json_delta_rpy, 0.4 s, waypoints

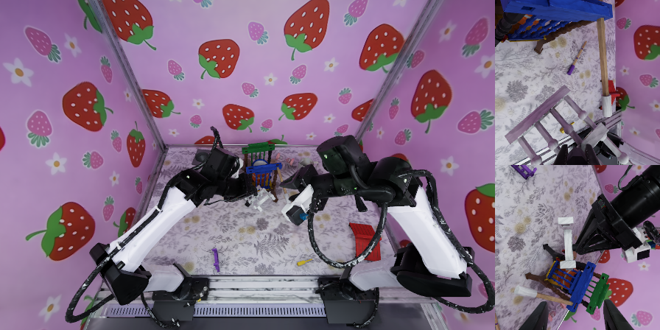R 176 -57 408, 31 63 -71, 47 54 70, 45. L 243 42 306, 30 -66 -68, -7 -73 68, 14. Camera -124 55 882, 64 0 -77, 0 -100 -1

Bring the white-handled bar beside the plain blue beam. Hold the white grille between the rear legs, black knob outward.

{"right": {"position": {"x": -0.2, "y": 7.9, "z": -15.8}, "rotation": {"roll": -2.6, "pitch": 0.0, "yaw": 1.5}}, "left": {"position": {"x": 0.1, "y": 0.3, "z": 0.2}, "rotation": {"roll": 0.1, "pitch": -0.1, "yaw": 0.1}, "grip": 0.00}}
